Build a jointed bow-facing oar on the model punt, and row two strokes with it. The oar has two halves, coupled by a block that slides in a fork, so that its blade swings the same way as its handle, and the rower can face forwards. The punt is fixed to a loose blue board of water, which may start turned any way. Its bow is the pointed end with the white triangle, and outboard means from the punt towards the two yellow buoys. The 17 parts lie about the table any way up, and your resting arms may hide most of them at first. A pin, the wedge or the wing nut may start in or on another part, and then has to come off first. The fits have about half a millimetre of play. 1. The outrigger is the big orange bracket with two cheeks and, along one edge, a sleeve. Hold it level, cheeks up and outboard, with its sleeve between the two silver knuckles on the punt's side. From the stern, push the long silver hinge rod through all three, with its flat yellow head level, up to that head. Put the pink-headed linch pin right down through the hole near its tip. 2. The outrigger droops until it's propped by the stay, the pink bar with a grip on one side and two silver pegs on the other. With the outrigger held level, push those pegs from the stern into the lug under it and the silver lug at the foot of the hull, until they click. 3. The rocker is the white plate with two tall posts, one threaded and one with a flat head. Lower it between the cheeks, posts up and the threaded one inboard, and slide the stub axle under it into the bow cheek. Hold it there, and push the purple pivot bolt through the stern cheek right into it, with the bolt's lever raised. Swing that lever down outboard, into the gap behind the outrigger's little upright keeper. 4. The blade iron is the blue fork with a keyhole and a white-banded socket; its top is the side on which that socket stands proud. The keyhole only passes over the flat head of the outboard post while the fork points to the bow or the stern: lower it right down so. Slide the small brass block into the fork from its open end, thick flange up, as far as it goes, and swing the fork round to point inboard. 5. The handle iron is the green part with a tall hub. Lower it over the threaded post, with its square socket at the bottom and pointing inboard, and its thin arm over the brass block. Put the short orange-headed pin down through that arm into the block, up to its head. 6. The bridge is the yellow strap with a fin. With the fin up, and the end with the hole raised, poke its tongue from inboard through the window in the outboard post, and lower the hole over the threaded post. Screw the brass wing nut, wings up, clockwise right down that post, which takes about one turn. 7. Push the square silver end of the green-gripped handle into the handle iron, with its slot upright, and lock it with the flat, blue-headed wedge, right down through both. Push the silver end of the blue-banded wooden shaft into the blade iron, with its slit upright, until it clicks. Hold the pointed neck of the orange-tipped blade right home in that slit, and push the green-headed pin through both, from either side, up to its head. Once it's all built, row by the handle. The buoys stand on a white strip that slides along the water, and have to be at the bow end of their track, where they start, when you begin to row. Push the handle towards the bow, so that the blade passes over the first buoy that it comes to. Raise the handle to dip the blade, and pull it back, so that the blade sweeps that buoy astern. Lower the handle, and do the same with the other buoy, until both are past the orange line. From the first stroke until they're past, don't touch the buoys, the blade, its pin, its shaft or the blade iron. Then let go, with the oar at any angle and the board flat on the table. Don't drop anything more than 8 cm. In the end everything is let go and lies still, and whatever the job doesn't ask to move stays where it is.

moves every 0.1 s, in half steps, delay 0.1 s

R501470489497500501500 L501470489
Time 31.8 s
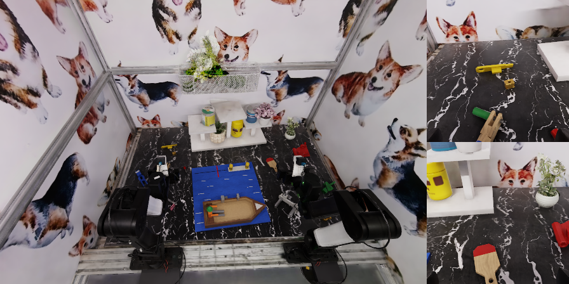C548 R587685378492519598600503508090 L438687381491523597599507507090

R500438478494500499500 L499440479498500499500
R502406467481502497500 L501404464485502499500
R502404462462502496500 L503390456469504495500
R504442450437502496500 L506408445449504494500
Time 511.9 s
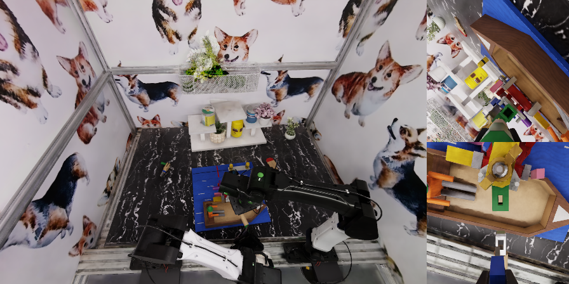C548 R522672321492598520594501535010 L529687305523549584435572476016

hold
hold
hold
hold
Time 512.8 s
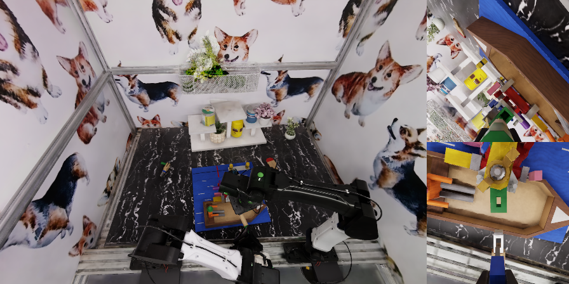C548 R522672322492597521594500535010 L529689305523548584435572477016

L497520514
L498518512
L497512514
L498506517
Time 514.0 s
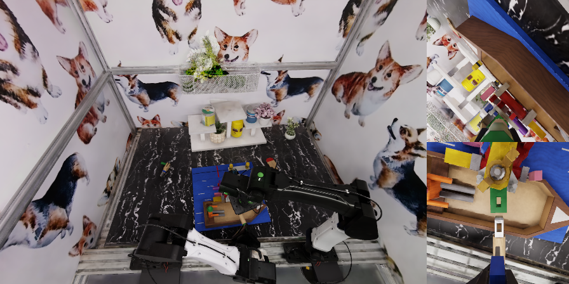C548 R522672322492597521594500535010 L528693309522548585434571477016

L500492500
L500494500
hold
hold
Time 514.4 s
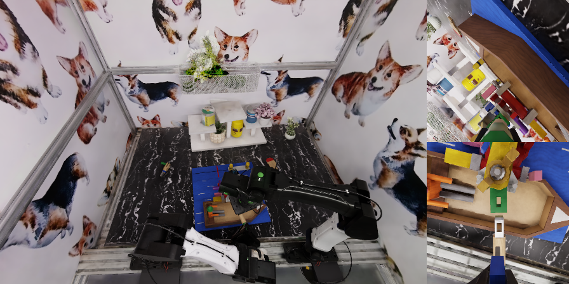C548 R522672322492597521594500535010 L528691309523548585435572477016

hold
hold
L498500504
L496500507
L497500505
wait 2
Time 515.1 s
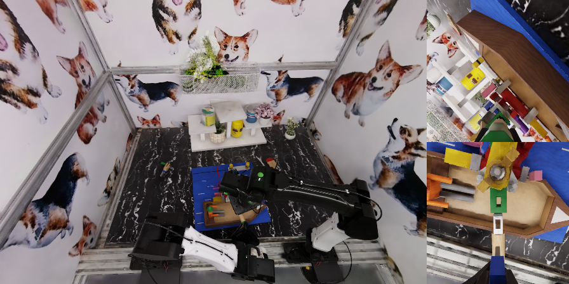C548 R522672322492597521594500535010 L527691310522548585435572476016

hold
hold
L501502503
L500500504
L498500508
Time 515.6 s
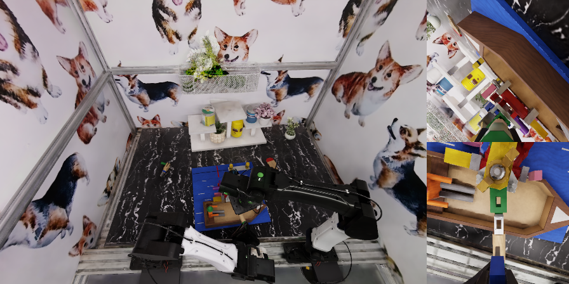C548 R522672322492597521594500535010 L528691310523548585435572476016

L497500510
L498500508
L498498508
L498498508
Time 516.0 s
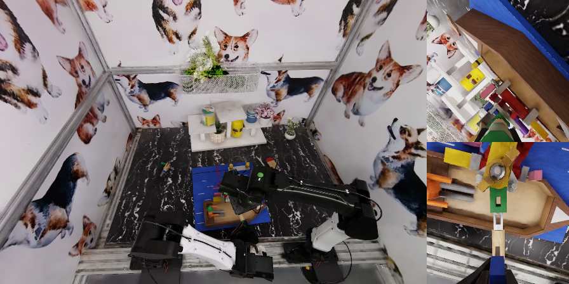C548 R522672322492597521594500535010 L527692311523549584435572476016

L496498507501498498490
L497496505
L498498504
L498498504
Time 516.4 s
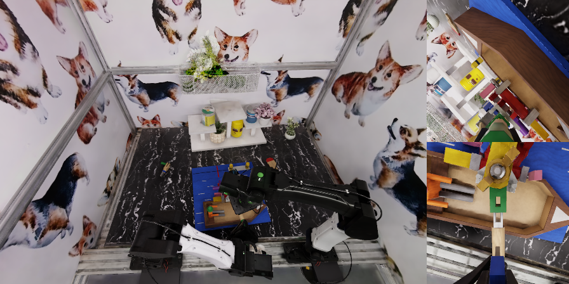C548 R522672322492597521594500535010 L527691312522549584435572476016

L498498504
L498498504
L498498504
L498498504
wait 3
L496498507
L494496515
L492496519504500502490
L492498519
L494498515
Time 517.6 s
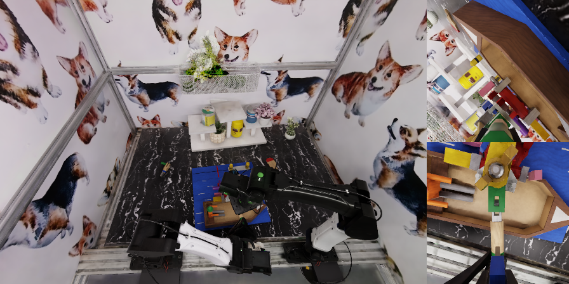C548 R522672322492597521594500535010 L526691314523548585436573476016

L493498517
L492498519
L493500517
L494500512
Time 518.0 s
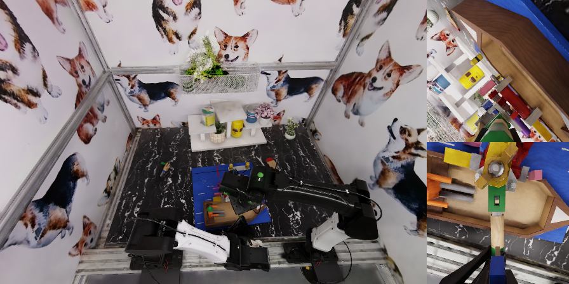C548 R522672322492597521594500535010 L525691316523548585436573476016

L495500509
L497500505
L497500505
L498500504
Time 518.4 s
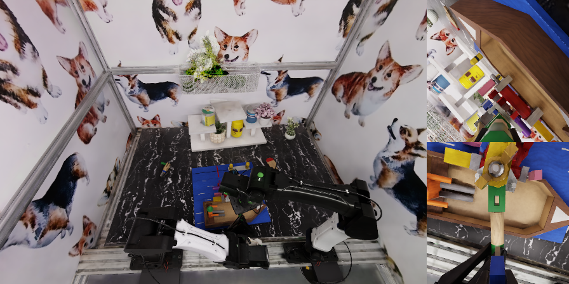C548 R522672322492597521594500535010 L525691317523548585436573476016

L498500504
hold
hold
R491490522
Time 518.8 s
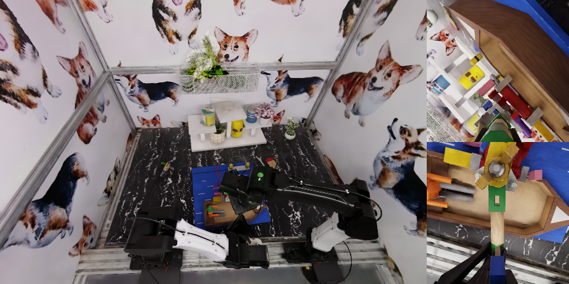C548 R522672322492597521594500535010 L525691317523548585435572476016

R482484543
R479482543
R479488541504500502490
R483492532
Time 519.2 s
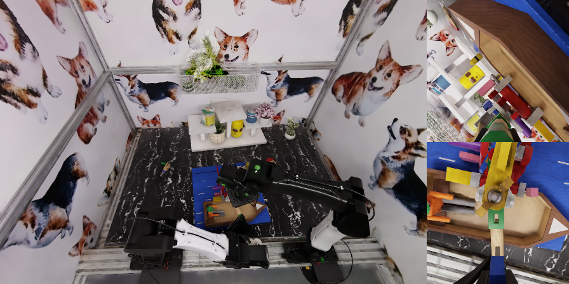C548 R520671328492597521595501533010 L525691317523548585435572476016

R481494533504500500490
R482494529
R484500521
R488504519
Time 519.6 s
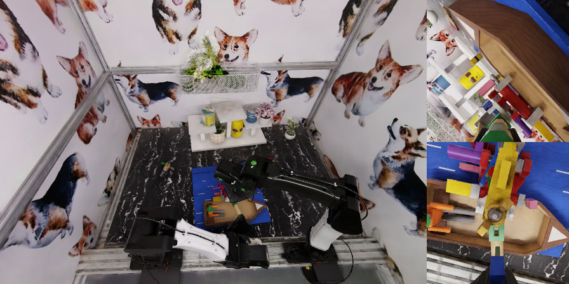C548 R519671331493597521595500532010 L525691317523548585435572476016

R488508519
R489506517
R492512511
R494518508
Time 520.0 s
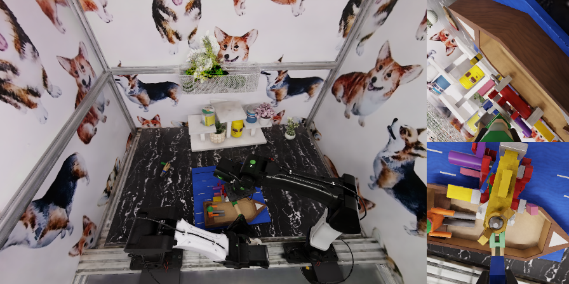C548 R518672333492597522595501532010 L525691317523548585435572476016

R496522507
R496518507
R495510506
R495506506
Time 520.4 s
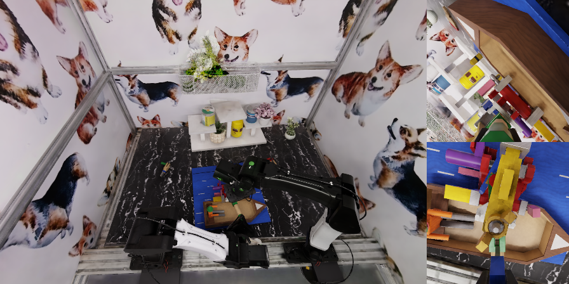C548 R518674333492597522595500533010 L525691317523548585435572476016

R495504504
R497504505
R498506504
R498504504
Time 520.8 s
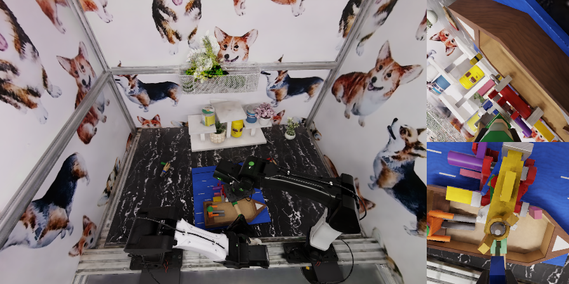C548 R518674333491597522595501533010 L525691317523548585435572476016

R500504504
hold
hold
hold
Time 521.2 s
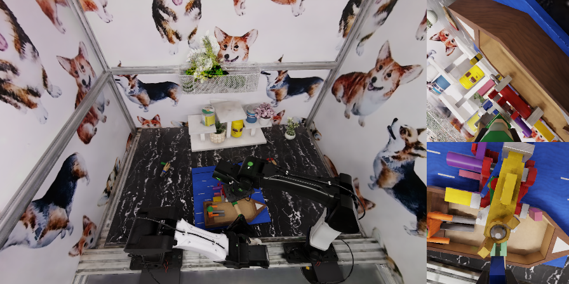C548 R518675334492597523595500533010 L525691317523548585435572476016

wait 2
R500502500
R500506500
R500510500
R499510502
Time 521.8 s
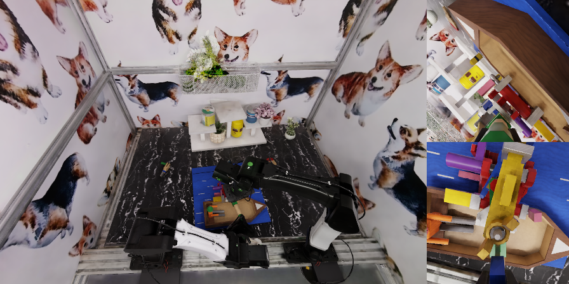C548 R518676334493597523594499533010 L525691317523548585435572476016

R499506502
hold
hold
hold
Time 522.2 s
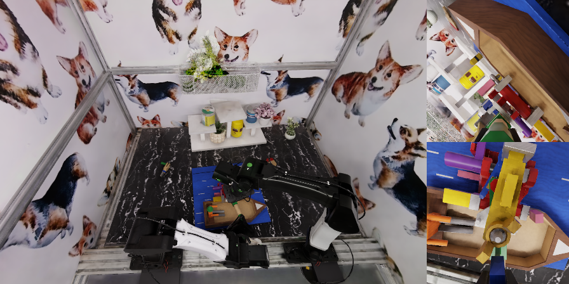C548 R517676334492597523594500533010 L525691317523548585435572476016

hold
R500504500
R500508500
R500510500
R500510500499498502490
R500514500
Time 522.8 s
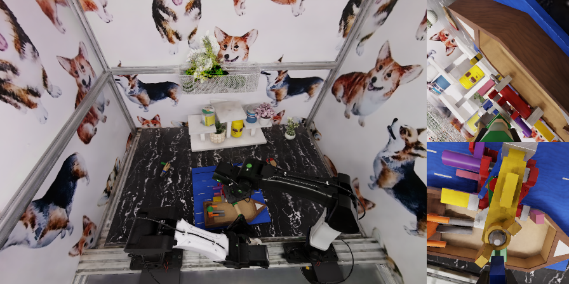C548 R518678334493597523594499533010 L525691317523548585435572477016

R501518498
R500518500
R500512500
R499506502
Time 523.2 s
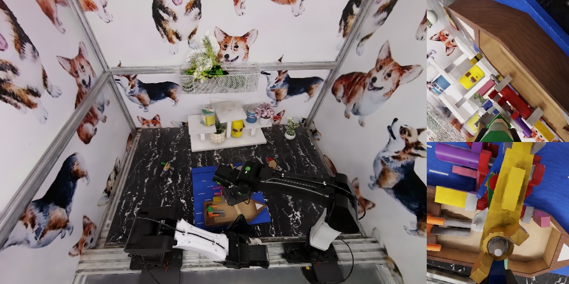C548 R518682334493597522594499534010 L525691317523548585435572477016

R500506500
R500508500
R500508500501502503490
R500504500
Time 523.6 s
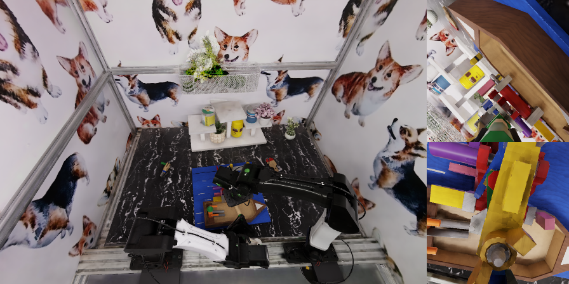C548 R518684333493597522594499534010 L525691317523548585435572476016

hold
hold
hold
hold
hold
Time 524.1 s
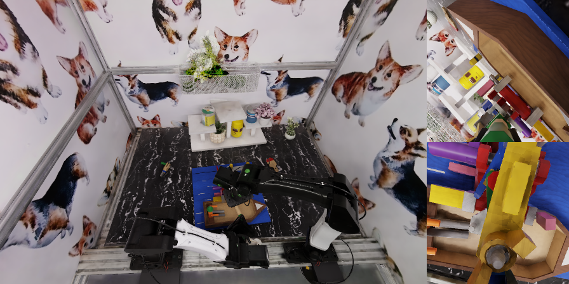C548 R518685333493597522594500534010 L525691317522548585435572476016

hold
hold
hold
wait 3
R499500502500500500514
